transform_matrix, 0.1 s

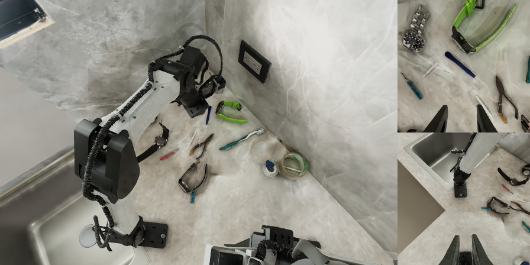R 13 -41 329, 4 70 -71, 100 -6 0, 15. L 408 63 106, 19 -21 -96, -82 -57 -3, 34. Camera 60 -5 717, 39 9 -92, 10 -99 -6
right matrix: 0.046 0.998 0.042 0.013 0.710 -0.062 0.702 -0.041 0.703 -0.002 -0.711 0.329; gripper: 0.015
left matrix: 0.537 -0.823 0.186 0.408 -0.796 -0.567 -0.211 0.063 0.279 -0.034 -0.960 0.106; gripper: 0.034

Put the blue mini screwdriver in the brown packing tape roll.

right gripper: 0.016
left matrix: 0.786 -0.577 0.222 0.464 -0.584 -0.811 -0.039 0.108 0.203 -0.099 -0.974 0.095
